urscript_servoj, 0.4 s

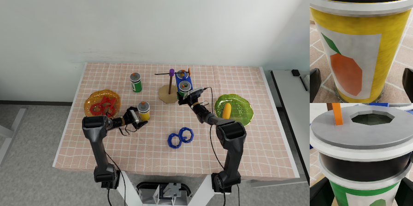R joints 18 117 -57 -13 -43 7, 502 -108 123, 87 42 -27, 44 -90 2, 67. L joints 9 122 -43 74 -65 -17, 369 150 34, 44 -81 -39, -88 -48 1, 98. Camera -91 41 1034, 49 3 -87, 3 -100 -1
servoj([0.3176, 2.0388, -0.9863, -0.2330, -0.7424, 0.1141]) # right
rq_move(88) # right
servoj([0.1503, 2.1244, -0.7533, 1.2969, -1.1287, -0.3031]) # left
rq_move(10) # left

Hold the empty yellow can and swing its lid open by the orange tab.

servoj([0.3052, 2.0984, -1.0922, -0.2612, -0.6994, 0.1404]) # right
rq_move(191) # right
servoj([0.0972, 2.1494, -0.7913, 1.2397, -1.1025, -0.2941]) # left
rq_move(8) # left
